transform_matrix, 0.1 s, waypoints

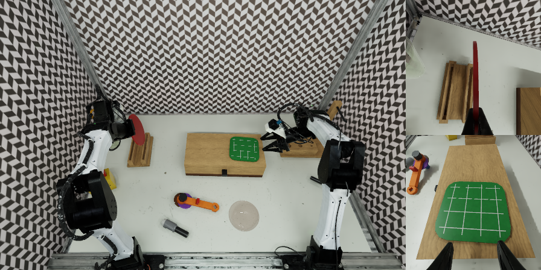R 434 -193 139, 3 85 -53, 100 -3 0, 51. L 465 371 202, 66 -10 -74, 12 -96 24, 5. Camera -119 57 879, 63 1 -77, 0 -100 -2
right matrix: 0.019 0.999 0.029 0.434 0.526 -0.034 0.850 -0.193 0.850 -0.001 -0.527 0.139; gripper: 0.051
left matrix: 0.741 0.124 0.659 0.465 0.252 -0.962 -0.102 0.371 0.622 0.241 -0.745 0.202; gripper: 0.005

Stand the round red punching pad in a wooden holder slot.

right matrix: 0.013 1.000 0.027 0.434 0.526 -0.030 0.850 -0.193 0.851 0.003 -0.526 0.139; gripper: 0.050
left matrix: 0.800 0.051 0.598 0.457 0.036 -0.999 0.037 0.409 0.599 -0.008 -0.801 0.213; gripper: 0.000
